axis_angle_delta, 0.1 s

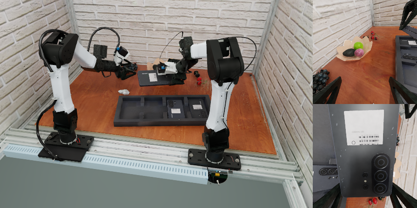R 374 -81 154, 37 55 -75, 76 28 59, 79. L 432 132 156, 55 -78 -30, -83 -52 -18, 91. Camera -601 -174 701, 80 13 -59, 16 -99 0

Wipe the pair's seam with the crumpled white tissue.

right position: 2.5 2.5 2.1; rotation: 0.30 -0.95 0.03 20.9; gripper: 3.7
left position: -1.3 3.9 -7.2; rotation: 0.72 0.69 -0.01 24.6; gripper: 9.1
